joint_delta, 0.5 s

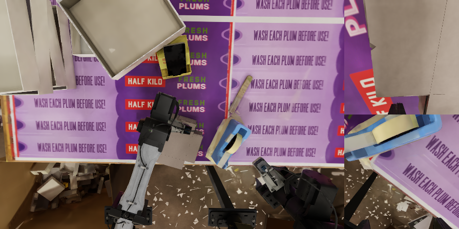R joints -9 94 99 -89 -6 -50, 300 -258 219, 11 9 -99, 66 -75 0, 60. L joints -17 142 137 -86 0 88, 452 89 70, -2 1 -100, -96 26 2, 2. Camera 576 43 846, -14 0 -99, 2 -100 -1

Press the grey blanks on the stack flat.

R499500500500499500501 L494489484509498495499
